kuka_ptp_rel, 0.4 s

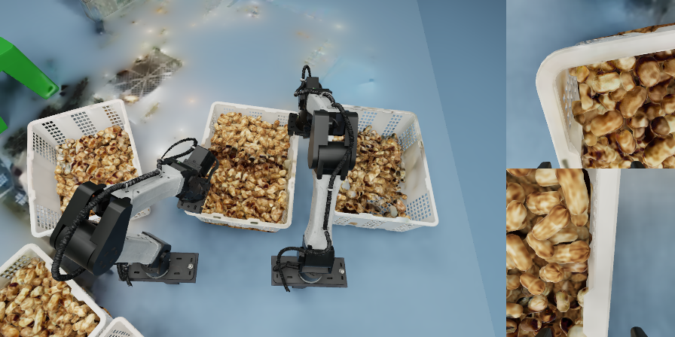R joints -1 129 97 -47 -5 5, 471 -201 208, 19 8 -98, -8 -99 -10, 47. L joints -27 76 34 -39 -3 -102, 198 120 219, 16 -3 -99, 95 -25 16, 47. Camera -162 -36 1075, 49 -1 -87, 3 -100 2

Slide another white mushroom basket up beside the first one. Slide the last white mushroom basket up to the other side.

R: PTP_REL {A1 -4.13, A2 -8.70, A3 -12.88, A4 3.81, A5 2.88, A6 -4.66}
R: GRIP(48.3)
L: PTP_REL {A1 23.12, A2 18.07, A3 16.89, A4 4.74, A5 -3.14, A6 38.29}
L: GRIP(48.2)
